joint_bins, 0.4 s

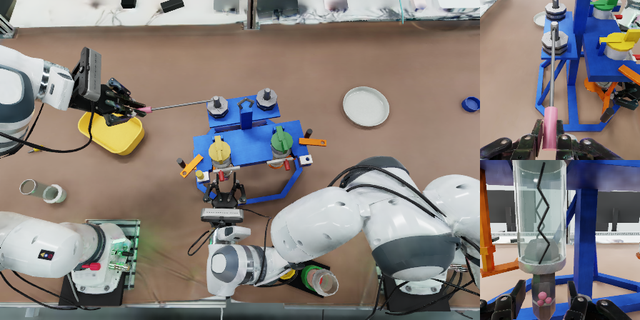R joints 75 54 25 -95 -98 76 147, 216 93 122, 100 -3 -7, -3 -100 -1, 49. L joints -13 -41 2 -158 -48 125 93, 343 317 332, 11 -67 -74, -99 -16 -1, 16. Camera -14 30 934, 33 2 -94, 0 -100 -2

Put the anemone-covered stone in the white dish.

126 128 126 128 126 131 128 150 128 128 128 128 128 128 128 1
